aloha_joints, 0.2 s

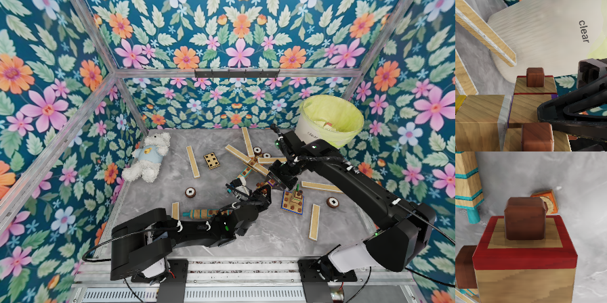R joints 28 89 85 -70 -17 71, 268 -107 200, 6 37 -93, -65 -69 -32, 31. L joints -69 94 42 42 -32 -75, 245 -82 191, 79 -59 -17, -9 -37 92, 50. Camera -46 62 799, 62 0 -78, 0 -100 0
[-1.202, 1.643, 0.738, 0.726, -0.553, -1.317, 0.55, 0.492, 1.558, 1.482, -1.226, -0.305, 1.246, 0.34]

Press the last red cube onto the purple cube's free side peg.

[-1.194, 1.648, 0.740, 0.734, -0.517, -1.321, 0.55, 0.492, 1.558, 1.482, -1.226, -0.305, 1.246, 0.29]
